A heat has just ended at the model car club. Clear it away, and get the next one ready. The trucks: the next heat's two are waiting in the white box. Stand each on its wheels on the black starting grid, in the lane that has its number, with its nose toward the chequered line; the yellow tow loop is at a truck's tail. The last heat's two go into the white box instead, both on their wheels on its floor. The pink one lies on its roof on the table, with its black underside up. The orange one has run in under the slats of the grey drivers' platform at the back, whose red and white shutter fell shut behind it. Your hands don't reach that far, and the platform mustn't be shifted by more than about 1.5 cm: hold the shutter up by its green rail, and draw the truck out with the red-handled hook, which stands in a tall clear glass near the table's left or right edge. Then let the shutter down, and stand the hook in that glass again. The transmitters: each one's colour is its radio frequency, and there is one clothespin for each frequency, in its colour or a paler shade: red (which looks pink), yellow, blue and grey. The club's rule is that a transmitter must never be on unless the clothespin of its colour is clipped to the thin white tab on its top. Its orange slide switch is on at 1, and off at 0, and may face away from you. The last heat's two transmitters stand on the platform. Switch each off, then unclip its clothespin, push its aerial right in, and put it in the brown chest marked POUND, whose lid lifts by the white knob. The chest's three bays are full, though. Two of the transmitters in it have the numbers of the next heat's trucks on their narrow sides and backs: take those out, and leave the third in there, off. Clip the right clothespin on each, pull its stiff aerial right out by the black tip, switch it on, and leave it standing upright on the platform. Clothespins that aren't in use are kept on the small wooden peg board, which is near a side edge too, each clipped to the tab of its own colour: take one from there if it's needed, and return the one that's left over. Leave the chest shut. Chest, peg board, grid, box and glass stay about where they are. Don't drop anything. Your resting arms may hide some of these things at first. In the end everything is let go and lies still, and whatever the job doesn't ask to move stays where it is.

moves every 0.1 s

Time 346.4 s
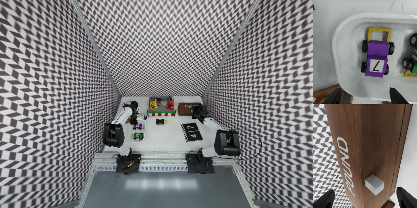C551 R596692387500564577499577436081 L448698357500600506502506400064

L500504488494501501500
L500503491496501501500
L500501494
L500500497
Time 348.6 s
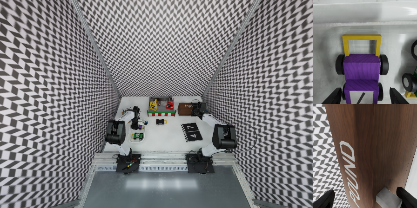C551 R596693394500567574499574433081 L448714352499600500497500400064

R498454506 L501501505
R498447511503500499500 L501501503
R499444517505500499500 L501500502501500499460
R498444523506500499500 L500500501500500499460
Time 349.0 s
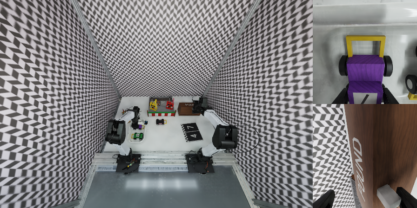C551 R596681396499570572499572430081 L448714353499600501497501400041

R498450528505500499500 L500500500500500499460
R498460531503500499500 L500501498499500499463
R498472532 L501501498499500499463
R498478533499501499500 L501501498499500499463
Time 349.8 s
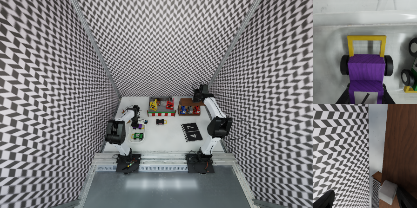C551 R596665416499569573500573431081 L449710353500600499496499400038

R499496525 L500445500
R499497523 L499447497
R499499522 L504449494
R499500520499501499500 L508452490
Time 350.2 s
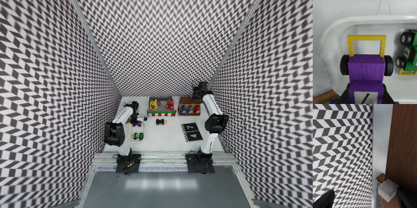C551 R596664423499569572500572431081 L449698355501600500496500400038

R498500515 L521460486
R498500509 L532466483501499501490
R498501502 L527476484
L528480486502497500490
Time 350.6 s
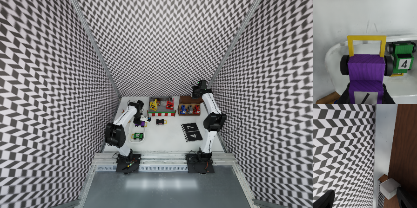C551 R596663426499569572500572431081 L459692350500600498491498400038

R499502501 L529481489503495500490
R499502501 L536481489504495500490
R499502501 L529481493505495500490
R499502501 L528484493504494500490
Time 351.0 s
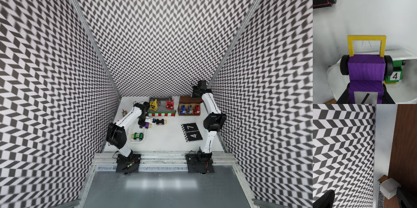C551 R596663426500570572500572430081 L470690346500600498489498401038

R499502501 L530487492503494500490
R499502501 L537488491503495500490
R499502501 L529490494503496500490
L528493495503495500490
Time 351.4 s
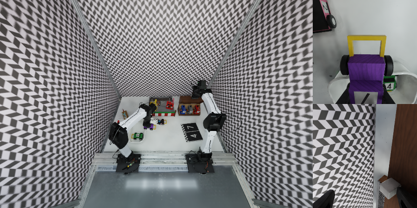C551 R596664426501570572500572430081 L481690343500600498489498401038

L530495494503494500490
L539496494503495500490
L532495496504496499490
L531496498504495499490
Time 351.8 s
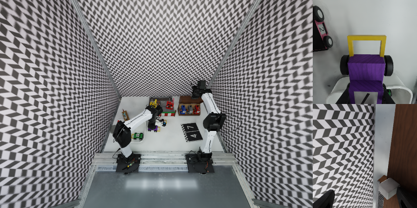C551 R596664426501570571500571430081 L491692339499600497488497401038

L532498498504494498490
L541500497504495498490
L534499498505496498490
L534499499505495497490
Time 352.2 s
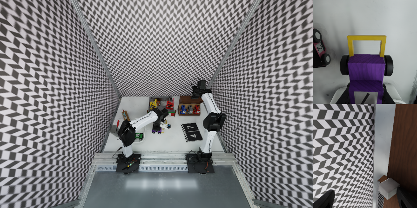C551 R596664426501570571500571430081 L501695335498600497488496401038

L535500499505495497490
L543502498505495497490
L536500499505496497490
L533501500505496497490
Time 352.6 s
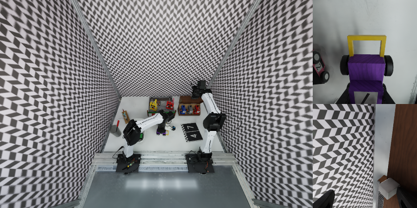C551 R596664426501570571500571430081 L511698333498600497488497401038

L528500502505495497490
L530501502505496497490
L527500502504497497490
L520501503504497497490
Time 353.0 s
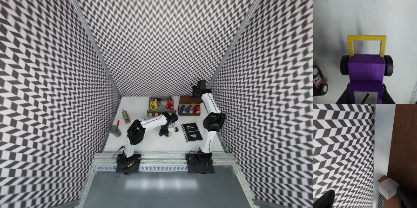C551 R596664426501570571500571430081 L518702331497600497489497401038

L514501506504496497490
L511502506504496496490
L510503505504497497490
L508505503504497498490
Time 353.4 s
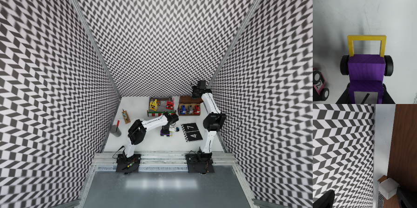C551 R596664426501570571500571430081 L520704332499600498490498400038

L507506502503498499490
L506507502503498499490
L506506503503498499490
L505503503503498499490
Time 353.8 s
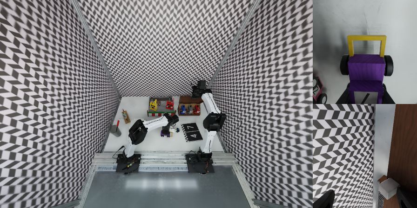C551 R596664426501570571500571430081 L521706332499600498490498401038

L504499503503498499490
L504497502503498499490
L503497502503498499490
L503497502503498499490
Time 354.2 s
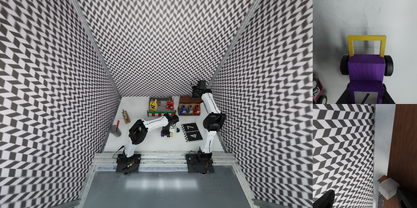C551 R596664426501570571500571430081 L521707332500600499490499401038

L503497502503497499490
L502497502503498499490
L501497503
L500497503
